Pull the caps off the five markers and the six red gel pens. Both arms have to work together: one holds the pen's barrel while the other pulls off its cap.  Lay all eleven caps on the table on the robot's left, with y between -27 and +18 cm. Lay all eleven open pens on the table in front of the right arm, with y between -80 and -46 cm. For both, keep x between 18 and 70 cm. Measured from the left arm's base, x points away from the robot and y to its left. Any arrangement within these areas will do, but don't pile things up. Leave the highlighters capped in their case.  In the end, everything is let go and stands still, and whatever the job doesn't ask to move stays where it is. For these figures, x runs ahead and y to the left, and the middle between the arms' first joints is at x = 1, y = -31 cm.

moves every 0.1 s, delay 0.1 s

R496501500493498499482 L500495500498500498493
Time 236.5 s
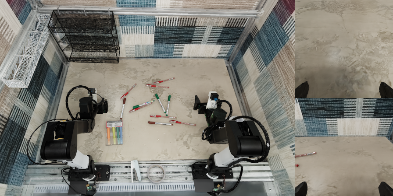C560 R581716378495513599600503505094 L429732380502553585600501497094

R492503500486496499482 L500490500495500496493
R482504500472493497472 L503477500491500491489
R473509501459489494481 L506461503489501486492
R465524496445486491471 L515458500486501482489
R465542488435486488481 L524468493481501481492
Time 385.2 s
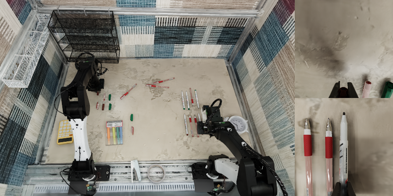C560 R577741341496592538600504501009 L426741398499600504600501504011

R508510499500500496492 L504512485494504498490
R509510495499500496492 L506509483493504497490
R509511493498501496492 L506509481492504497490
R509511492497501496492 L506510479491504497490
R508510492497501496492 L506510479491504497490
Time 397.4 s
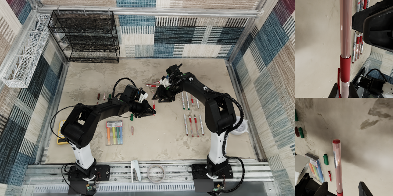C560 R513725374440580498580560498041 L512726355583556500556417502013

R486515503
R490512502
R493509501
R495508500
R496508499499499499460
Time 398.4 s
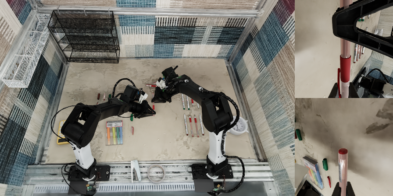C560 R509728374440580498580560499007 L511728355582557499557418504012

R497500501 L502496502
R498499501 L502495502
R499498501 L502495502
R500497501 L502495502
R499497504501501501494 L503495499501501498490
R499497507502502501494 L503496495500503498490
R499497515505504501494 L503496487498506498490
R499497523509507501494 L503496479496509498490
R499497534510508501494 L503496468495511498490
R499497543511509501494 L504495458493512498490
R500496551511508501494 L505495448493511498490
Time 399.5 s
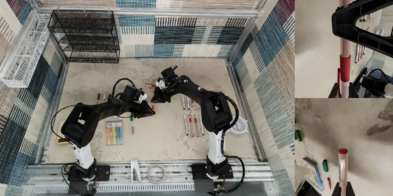C560 R509729375440580499580560499007 L510728355581558499558419503012

R499493556511507501494 L507492443494511496490
R506490546508504499494 L503489452496507500490
R515491533504501495494 L493496466496502506490
R544495520500500489494 L471504480495498518490
R570500511498499483494 L451512487495495528490
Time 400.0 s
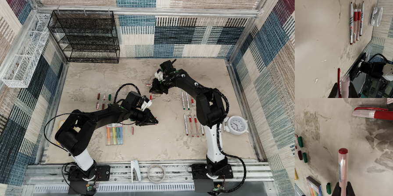C560 R507729393440580510580560500007 L513724340582556490556417496012

R590504502496498478494 L441516504495495535490
R596504496495496476494 L439515520497495538490
R594501491495495476494 L442517531497496539490
R592501487495494476494 L444526530494497542490
R592500486494493476494 L444532526491498544490
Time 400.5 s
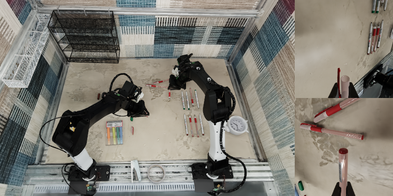C560 R538730397459591509591541496007 L501721353563578500578437496012

R591497486494493476494 L443531525491498544490
R592496488495494476494 L442529524492498543490
R593501487493494476494 L441531524493498543490
R584514485492494477494 L446539515492498540490
R575524485492494478494 L451547507491499537490
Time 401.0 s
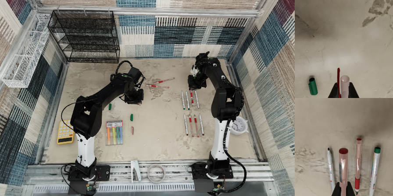C560 R570731397484599505599517497007 L490728373527596505596473499012

R551532485493495484494 L459547493491499528490
R531538486493495489494 L467543487491499521490
R516532490495495493494 L474531484492500514490
R511523493497496496494 L479525484493500511490
R509510494498497497494 L481521483492500510490
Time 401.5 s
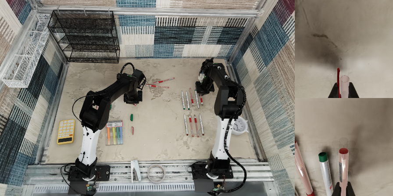C560 R585743394497600499600503499008 L484740378508600505600492500012

R508503494499498497494 L481518482492499510490
R508500492498498497494 L481516481491499509490
R508500490497498498494 L481515480491499509490
R507499489496498498494 L481515479490500509490
R507499489496498498494 L481515479490499510490
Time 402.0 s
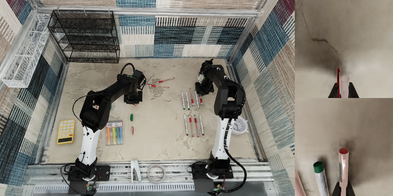C560 R585745395499600501600501499008 L483741378507600506600493500012

R507498490497499498494 L483513481491500509490
R505498491497499499494 L486509484492500507490
R504498492 L490504488495500504490
R503498492 L494500493497500502490
R503498492 L497499497
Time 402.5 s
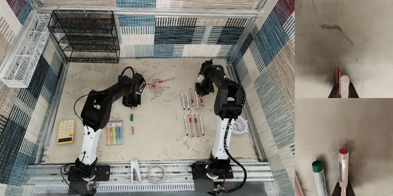C560 R585745395499600500600501502008 L479745374500600499600500500012

R503498492 L500497500
R502498493 L500497501
R501498496 L500497501
R500498498 L501497502
R500498500 L501498502
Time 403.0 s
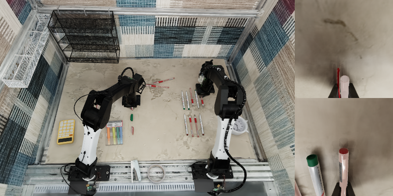C560 R586745393500600498600500502008 L479745373499600498600501500012

R499498501 L501497502
R499498501 L501497502
R499498502 L501498502
R499498502 L502498503
R499498502 L503498503
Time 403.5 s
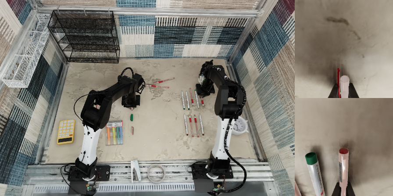C560 R586745392500600497600500502008 L478745373499600497600501500012

R499498503 L503498503
R499498503 L502499502
R499498503 L502499501
R499498503
R500499503501500500518 L501500501501500500517
R500499503501500500518 L501500500501500500517
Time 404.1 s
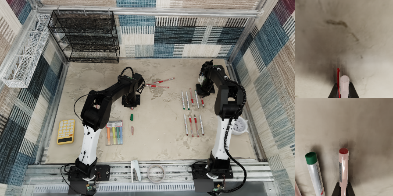C560 R586745392500600497600500502009 L479745373499600498600501500013

R500499503501500500514 L501500500501500500514
R500499504
R500499504
R500499504
R500499504
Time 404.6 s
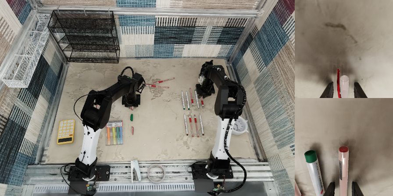C560 R586745392500600496600500502024 L479745374499600499600501500028

R500499504
R500486505503500500500 L500479501502500499500
R500474506504500500500 L501458503505500497500
R500457506505500500500 L502429504508500496500
R500445503506500500500 L504405507512500494500
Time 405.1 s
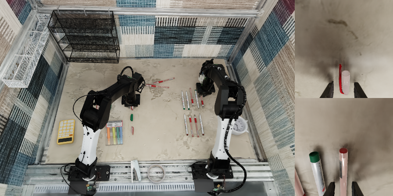C560 R586742394500600499600500502024 L479741374500600500600500500028

R491448500504499500500 L503420505510500495500
R483457499 L499447498504500498500
R464478501500488499500 L496475492498500499500
R447495503501477498500 L496487491495500499500
R435512504503463498500 L502486495495500488507
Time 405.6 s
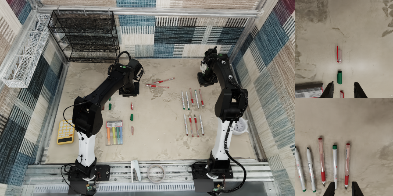C560 R581723399500599510600499506024 L480716376506599511600494500028

R434519509506454499500 L510481499496501477507
R439523514509449501500 L516483503496501466508
R441523518511447503500 L523485504498502460505
R438524520512444505500 L530491504499504456506
R434527520512443507500 L536495505500505454500
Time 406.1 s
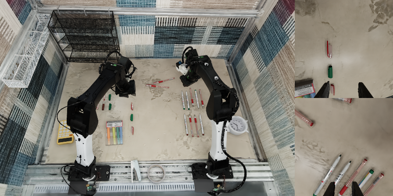C560 R557724403492598519581495558024 L480714375532595504595468505040

R438530517509441509500 L535494508501506452500
R443527515509441511500 L533489510503506451500
R457519512507450511500 L527483511505505457500
R467514506505459510500 L523480510506505464500
R477513499502473507500 L519479508506505475500
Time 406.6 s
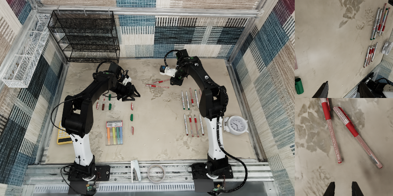C560 R538729411470594519531490595024 L488718376572570499570429508042

R486515493498483504500 L514481506505504483500
R491517490496490502500 L509485504504503489500
R493518492495494502500 L506490502502502492500
R493518493495496502500 L505492501501501493500
R494518493495497502500 L504493501501501494500
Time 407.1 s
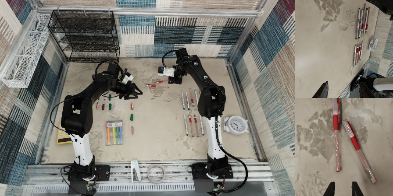C560 R535729412464592517515487598024 L491715377581559500559419503042

R495516494495497501500 L503494501500501495500
R497512495496498500500 L501495501501501497500
R497507496 L500497501
R498500499
R498495501
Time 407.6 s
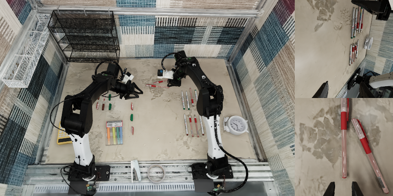C560 R534734410463592511512493599024 L492713377583555499555417503042

R498495502
R500496502
R500498501
hold
hold
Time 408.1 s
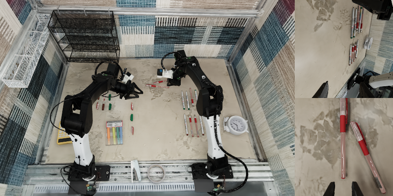C560 R533733410462592512512492599024 L492713377584555499555417502042

hold
R499506501
R497512502500499500500
R495521503
R493530504
R493533504
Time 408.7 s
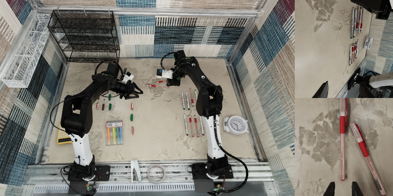C560 R533734410462592512511491599024 L492713377584555500555416502042

R495531503
R496524503
R498518503
R498514503
R499514502
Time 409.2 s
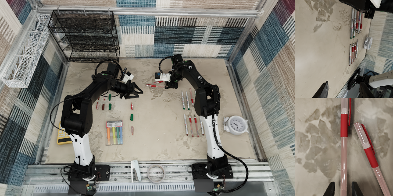C560 R531741411462592512510492599024 L492713377584555500555416501042

R499513501
R500513500
R501512499
R501511500
R501510499
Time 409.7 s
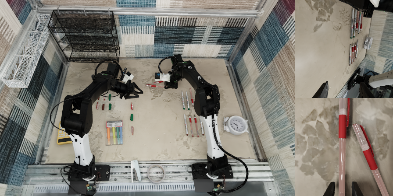C560 R530742412462592512510491599024 L492713377584555500555417502042

R501509499
R501506499
R500503501
hold
hold
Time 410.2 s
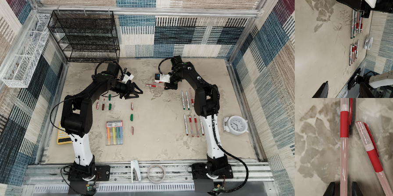C560 R530744411462592512510492599024 L492713377583555500555417502042

R500501501500500500476
R500501501500500500476
R500501501500500500492
R501500500500500500494
R501501500500500500494
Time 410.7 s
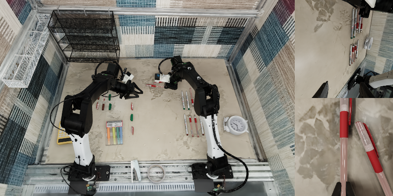C560 R530745411462592512510492599008 L492713377583555500555417502042

R501500500500500500494
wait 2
R500486502503500501494
R499471505506500502494
R498451506510500504494
R497430508513500505494
R495420501513500505494
R494416493511501505494
R489430471502511504494
R485449450494520503494
R483471436484531505494
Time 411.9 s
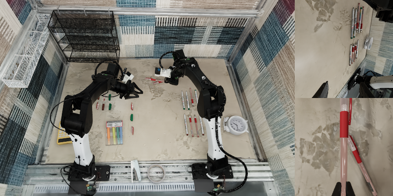C560 R528728408460590519516486598008 L492713377583555500555417502042

R483480437482539507494
R485483445482546510494
R487483449483550512494
R485480452485552516494
R482479453487552519494
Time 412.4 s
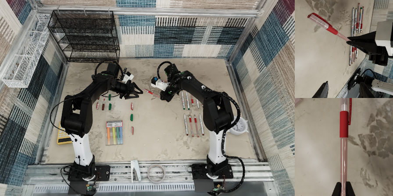C560 R522730379463593508557516581007 L492713377583555500555417502042

R479479455490552523494 L509505502
R477479458492552526494 L517510503
R478478467495552529494 L530518506
R479476477498553531494 L541526507
R482473494502546528494 L537526507
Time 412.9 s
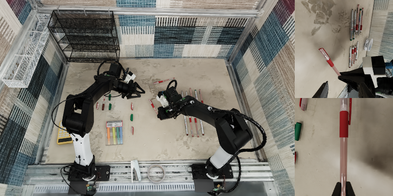C560 R517733352454587515586540530007 L496715378583555500555417501042

R484471505505538525494 L527521507
R487470517507526519494 L513512508
R492471519508517514494 L505505507
R495473517509510510494 L503504505
R497476513508506507494 L502505503
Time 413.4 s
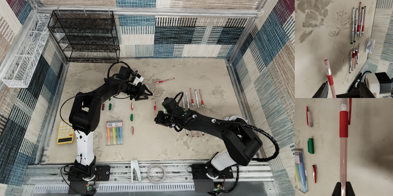C560 R513732348447579530583556499007 L505720379583555499555417501042

R498478510508504505494 L502505502
R499479508508503505494 L502506502
R499481507507502504494 L501506501
R499489504505501502494 L501505500
R499497502 L500503499
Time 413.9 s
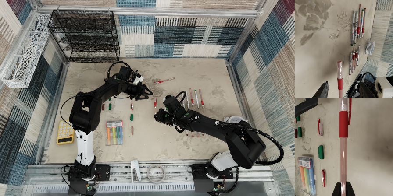C560 R513727351445574538580560499007 L505721380583555500555417501042

L500502499
L499502499
R500502499 L499502498
R500502499 L500502498
L500502498
L499502499
L499501499
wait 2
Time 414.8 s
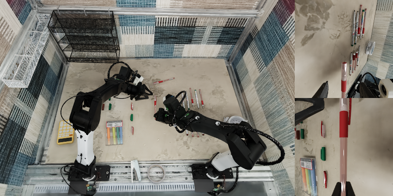C560 R512726351445574539580560499007 L505721380583555500555417502042

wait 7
L504503503
L507506507
L511509511
L515508515
L522504514
L526503511504500499500
